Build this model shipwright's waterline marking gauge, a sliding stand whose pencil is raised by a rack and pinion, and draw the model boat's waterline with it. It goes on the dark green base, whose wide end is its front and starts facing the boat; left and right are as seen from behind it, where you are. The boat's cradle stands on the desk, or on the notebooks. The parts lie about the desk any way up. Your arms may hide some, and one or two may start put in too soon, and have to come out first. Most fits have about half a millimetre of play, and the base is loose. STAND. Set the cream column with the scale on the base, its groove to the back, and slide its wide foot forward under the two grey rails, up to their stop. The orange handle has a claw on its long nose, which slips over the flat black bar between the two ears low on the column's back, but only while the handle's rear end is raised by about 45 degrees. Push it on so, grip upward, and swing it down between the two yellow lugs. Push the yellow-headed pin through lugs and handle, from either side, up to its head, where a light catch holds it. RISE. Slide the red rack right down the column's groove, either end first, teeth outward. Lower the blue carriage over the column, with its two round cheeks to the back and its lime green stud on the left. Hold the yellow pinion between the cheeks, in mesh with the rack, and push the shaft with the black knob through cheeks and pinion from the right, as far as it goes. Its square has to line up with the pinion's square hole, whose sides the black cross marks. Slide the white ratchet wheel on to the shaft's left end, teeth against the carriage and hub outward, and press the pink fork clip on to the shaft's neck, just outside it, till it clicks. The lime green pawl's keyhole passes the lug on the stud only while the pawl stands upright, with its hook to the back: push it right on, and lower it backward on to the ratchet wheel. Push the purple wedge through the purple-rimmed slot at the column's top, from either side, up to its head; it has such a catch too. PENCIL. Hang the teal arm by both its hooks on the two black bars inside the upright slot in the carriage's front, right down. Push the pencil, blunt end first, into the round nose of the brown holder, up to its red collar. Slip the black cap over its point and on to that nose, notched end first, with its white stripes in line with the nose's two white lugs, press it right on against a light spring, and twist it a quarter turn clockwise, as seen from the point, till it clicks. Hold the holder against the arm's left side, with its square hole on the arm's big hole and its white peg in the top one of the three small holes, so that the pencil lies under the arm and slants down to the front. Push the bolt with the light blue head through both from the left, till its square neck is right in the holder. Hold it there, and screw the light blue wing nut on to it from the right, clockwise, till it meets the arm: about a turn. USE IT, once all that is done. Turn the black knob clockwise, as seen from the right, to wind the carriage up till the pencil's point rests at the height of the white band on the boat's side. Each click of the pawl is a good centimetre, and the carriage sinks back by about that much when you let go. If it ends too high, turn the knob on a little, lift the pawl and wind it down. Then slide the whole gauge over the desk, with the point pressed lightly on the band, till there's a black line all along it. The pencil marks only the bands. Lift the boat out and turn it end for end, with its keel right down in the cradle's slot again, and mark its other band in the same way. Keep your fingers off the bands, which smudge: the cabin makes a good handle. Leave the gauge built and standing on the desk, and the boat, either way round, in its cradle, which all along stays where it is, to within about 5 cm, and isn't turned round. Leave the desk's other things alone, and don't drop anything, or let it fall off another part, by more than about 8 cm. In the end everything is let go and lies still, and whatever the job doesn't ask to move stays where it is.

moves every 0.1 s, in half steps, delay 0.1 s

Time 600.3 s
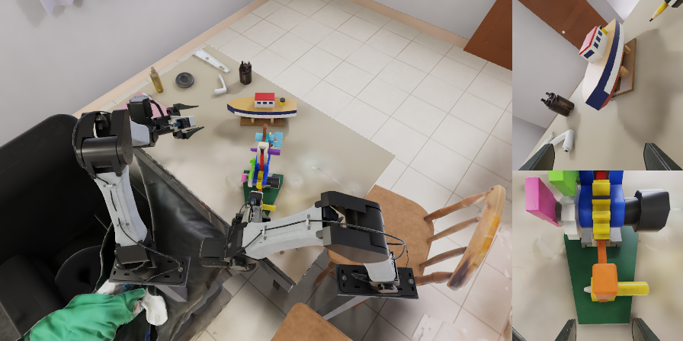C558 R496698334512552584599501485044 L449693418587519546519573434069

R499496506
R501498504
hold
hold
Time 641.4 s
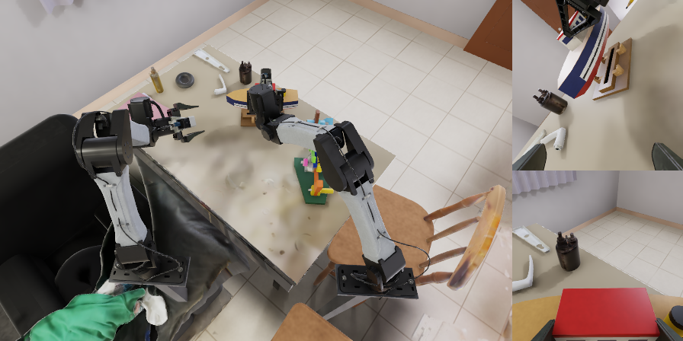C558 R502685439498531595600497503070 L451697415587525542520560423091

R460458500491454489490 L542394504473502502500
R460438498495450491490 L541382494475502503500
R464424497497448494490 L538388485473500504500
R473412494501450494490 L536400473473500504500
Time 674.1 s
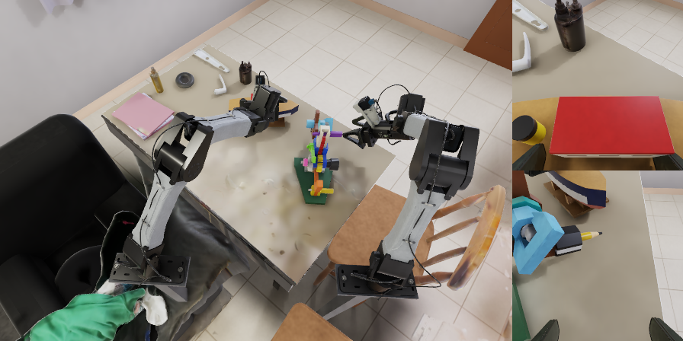C558 R572697409430553548557501582070 L499696433499553585600502500082

L515464417503500494500
L513476417
L511488421
L511492421
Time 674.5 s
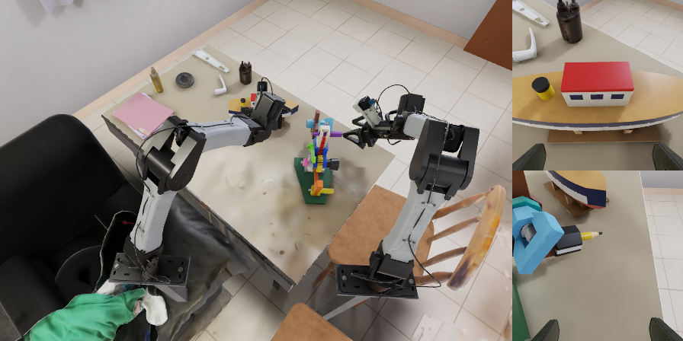C558 R572697409430553548557501582070 L501691418501553585600501498082

L509492420
L509488418503498496500
L505488446505498495500
L506490444503496496469
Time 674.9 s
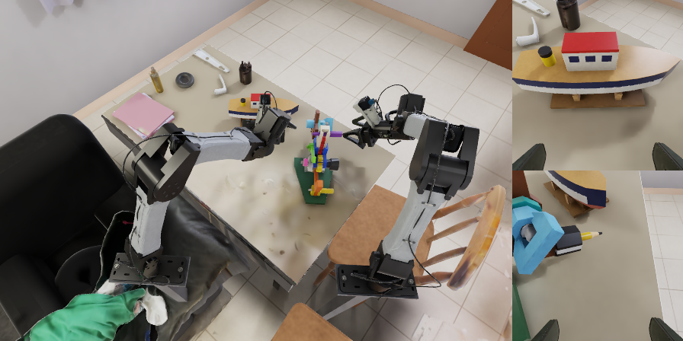C558 R572697409430553548557501582070 L503689405502552585600501497082

L505494436502496498469
L507496418502498498486
L508494443
L504494444
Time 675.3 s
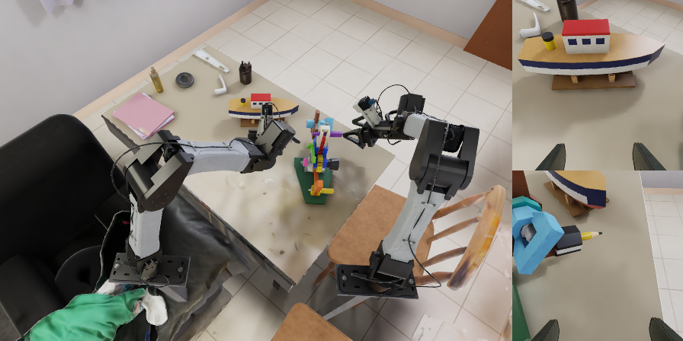C558 R572697409430553548557501582070 L504688394503551586600500496052

L501498436
L503498418
L506496442
L506494444503496494500
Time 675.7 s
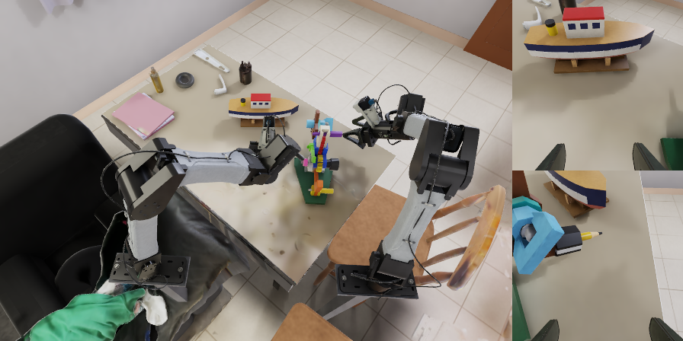C558 R572697409430553548557501582070 L506687382504552586600501495052

L503496436
L505498422
L523496418503498496500
L532498426503496494500
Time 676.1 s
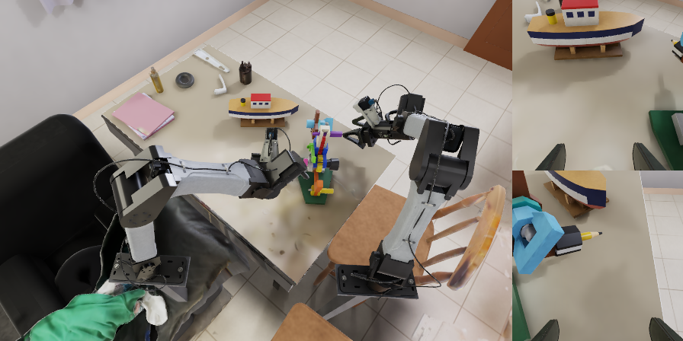C558 R572697409430553548557501582070 L507687370504553585600503494052

L537498436505494493500
L555494449506494489500
L571500455506494489500
L577512454505494493500
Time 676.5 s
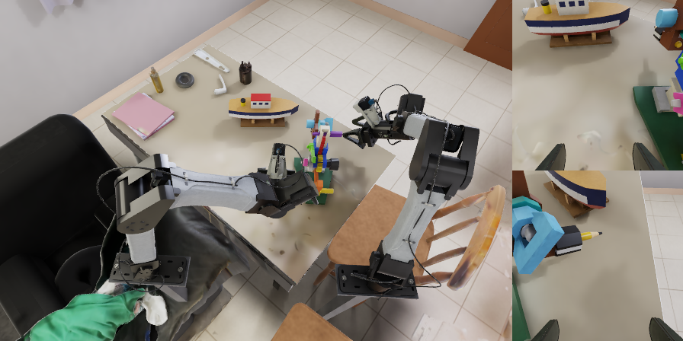C558 R572697409430553548557501582070 L513686359504552585600502493052

L581518455505494495500
L585518455505496493500
L582516459505496493500
L585522469505496493500
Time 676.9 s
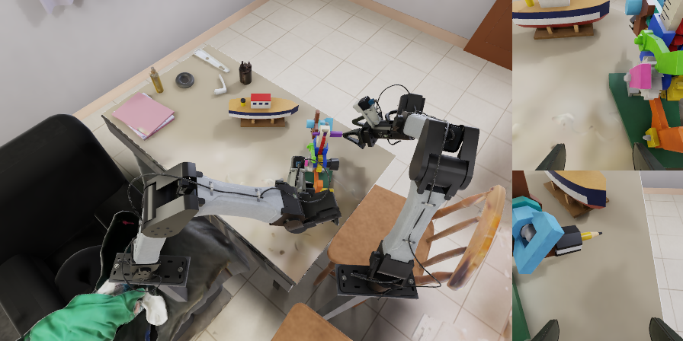C558 R572697409430553548557501582070 L524688351504552585600503493052

L585526482505496493500
L570528491505496495500
L556532502
L548532507
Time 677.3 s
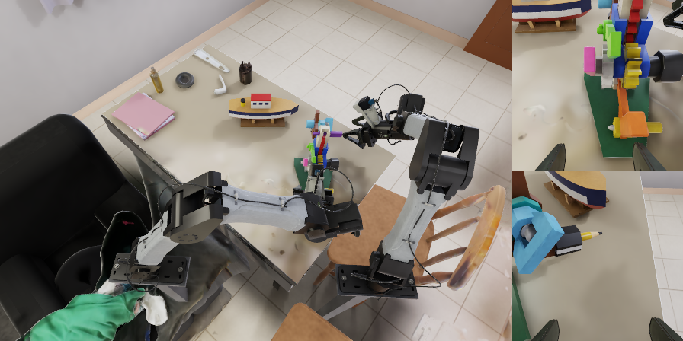C558 R572697409430553548557501582070 L535690348505551586600500494052

L543534510
L533534511
L525536510
L519536509
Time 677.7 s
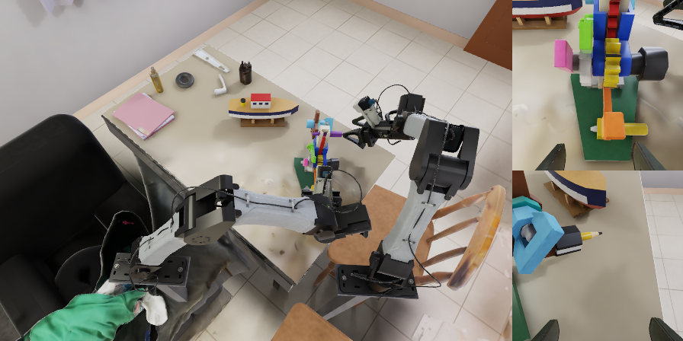C558 R572697409430553548557501582070 L540692349506551586600499494052

L519536509
L519536511
L518536513
L516534512
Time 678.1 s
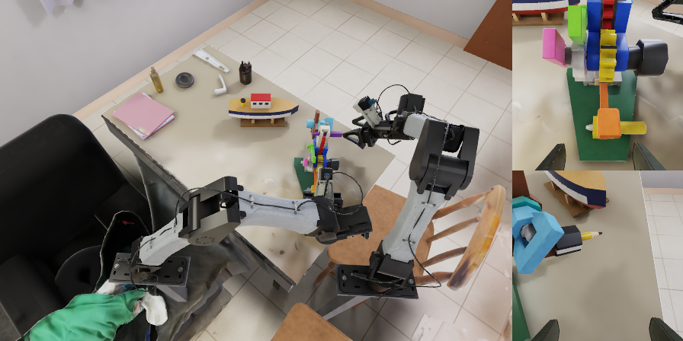C558 R572697409430553548557501582070 L541695349506551586600498494052

L512530512
L511524512503498505500
L511522512
L509522509
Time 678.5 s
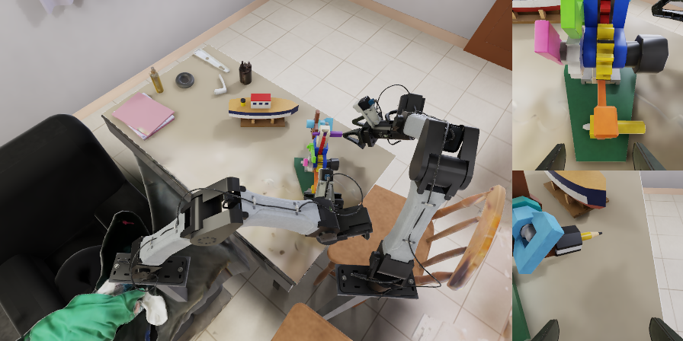C558 R572697409430553548557501582070 L542696349506551586600498494052

L507522509503498506500
L503520508
L501510506
hold
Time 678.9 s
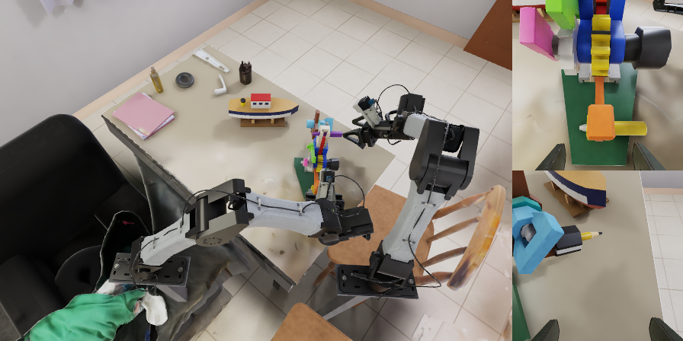C558 R572697409430553548557501582070 L542699351504550586600500495052

hold
hold
hold
hold
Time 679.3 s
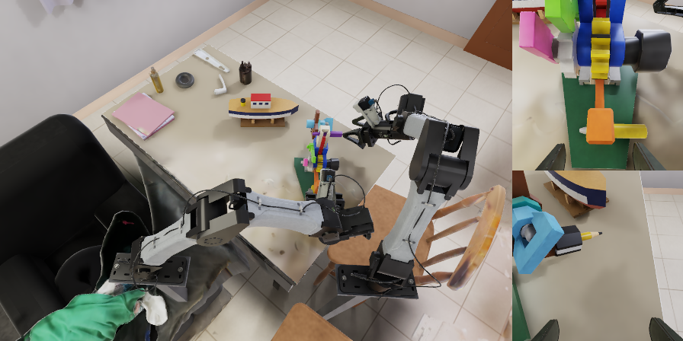C558 R572697409430553548557501582070 L543698351504550587600500495052

hold
L501510510500500500492
L501516518502500500492
L501520522504500501495
L496522518
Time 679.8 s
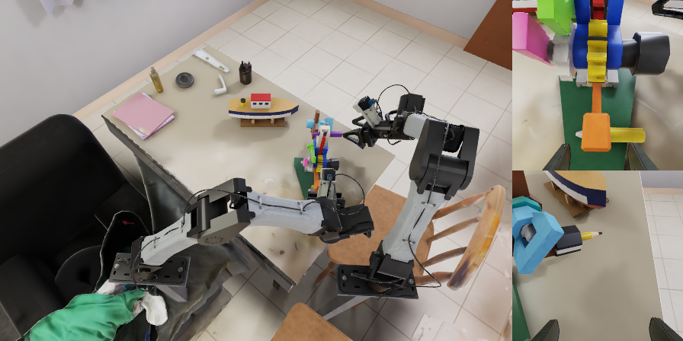C558 R572697409430553548557501582070 L544699353505548587600498495045

L492524513501502506500
L490526511499502508500
L486528514499502508500
L486530514499500508500
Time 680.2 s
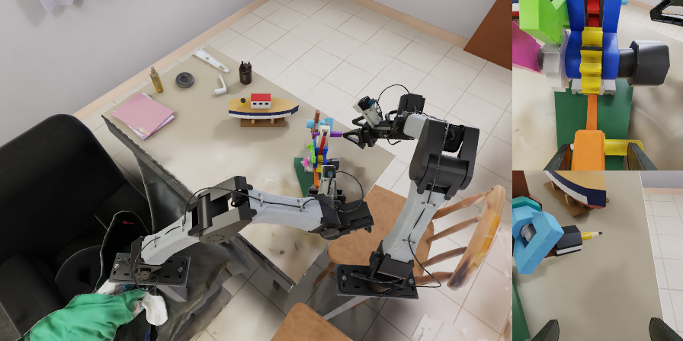C558 R572697409430553548557501582070 L545699356506547588600497495044

L486532514499500508500
L489528509497502508500
L489524505497502506500
L488522498497502506500
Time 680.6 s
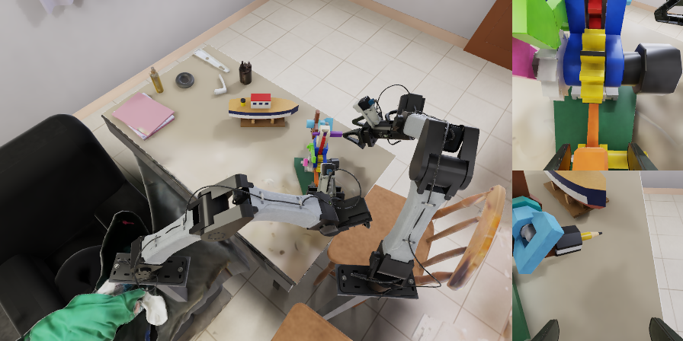C558 R572697409430553548557501582070 L544700358505547588600498495044

L488522496497502506500
L488522496
L490520497
L492514497
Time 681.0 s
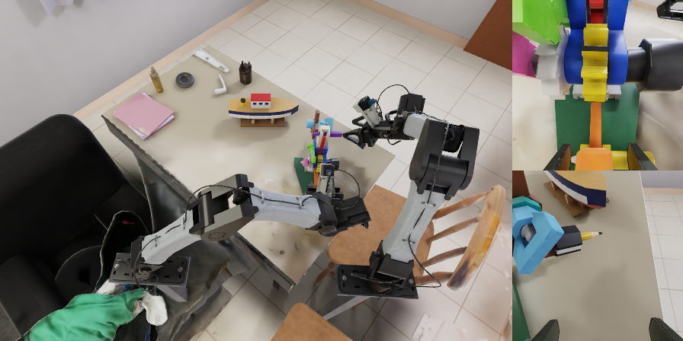C558 R572697409430553548557501582070 L543702358504547588600501495044

L498508498
L498504498
hold
L500500498498500500460
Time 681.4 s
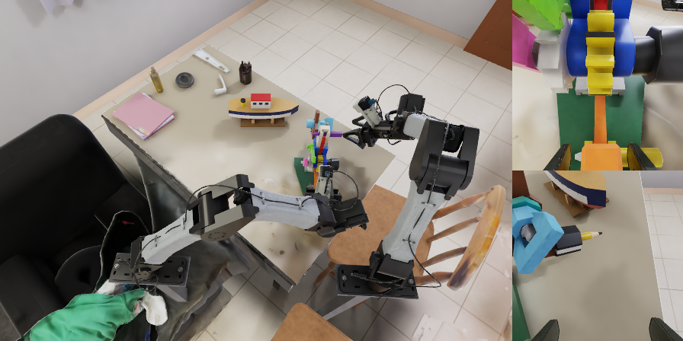C558 R572697409430553548557501582070 L543704358504548588600502494044

L502496500500500498460
L502496500500500498481
L500496500500500498483
L500496500500500498483
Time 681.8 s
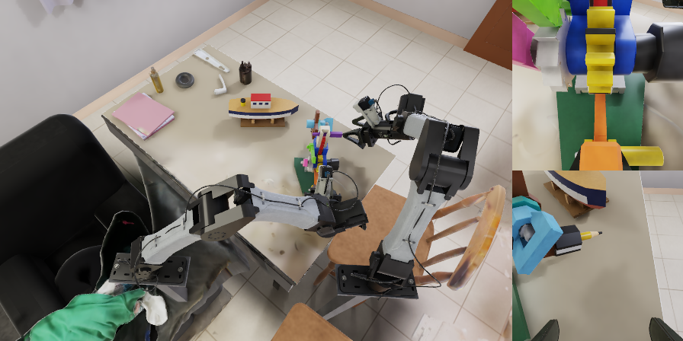C558 R572697409430553548557501582070 L543704358505548588600501494018

L500496500500500498483
hold
hold
hold
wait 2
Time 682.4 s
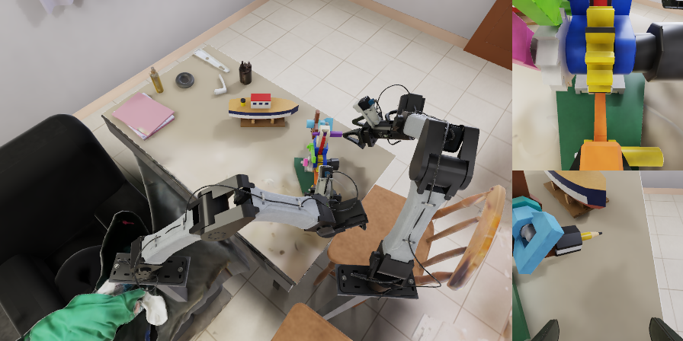C558 R572697409430553548557501582070 L543704358505548588600501494017

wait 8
L483498504500498500490
L465498507500496500490
L448500511500494500490
L439500516502490502490
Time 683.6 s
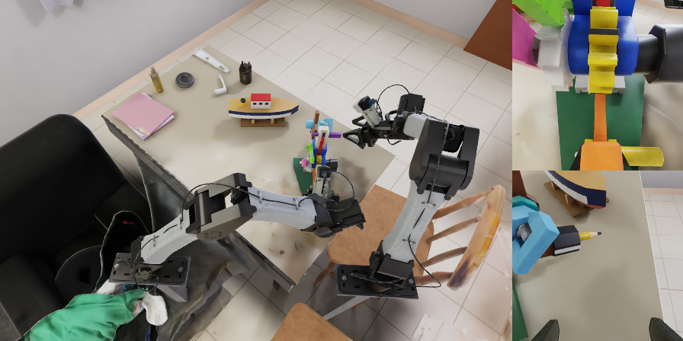C558 R572697409430553548557501582070 L540704357506549587600499493018

L453500518504490503490
L455500522504490503490
L454500524504488501490
L450500525504488503490
